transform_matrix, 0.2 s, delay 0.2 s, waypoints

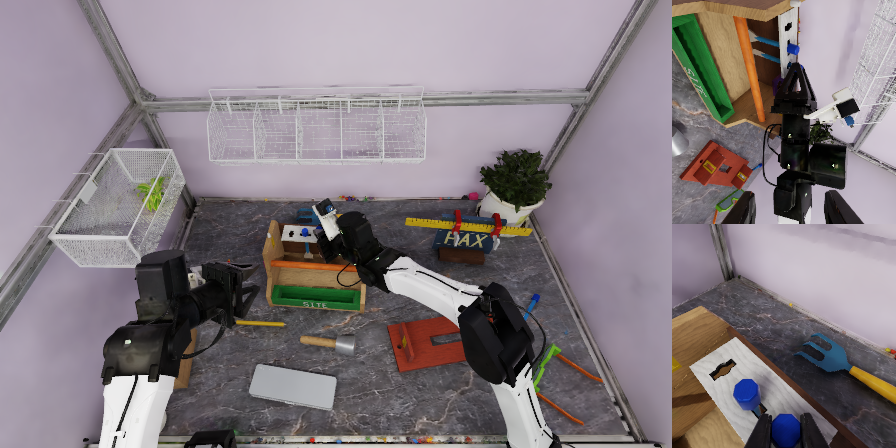R 492 115 172, 71 58 -39, 64 -77 0, 16. L 273 229 306, 70 -49 -52, 56 -6 82, 39. Camera -60 60 872, 64 1 -77, 0 -100 -2
right matrix: 0.300 0.636 0.711 0.492 0.251 -0.772 0.584 0.115 0.920 0.003 -0.391 0.172; gripper: 0.016
left matrix: 0.440 0.563 0.699 0.273 0.867 -0.065 -0.494 0.229 -0.233 0.824 -0.517 0.306; gripper: 0.039

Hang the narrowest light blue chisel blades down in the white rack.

right matrix: 0.312 0.637 0.705 0.491 0.261 -0.771 0.581 0.114 0.914 0.003 -0.407 0.170; gripper: 0.000
left matrix: 0.448 0.559 0.698 0.274 0.864 -0.067 -0.500 0.229 -0.232 0.827 -0.513 0.306; gripper: 0.040
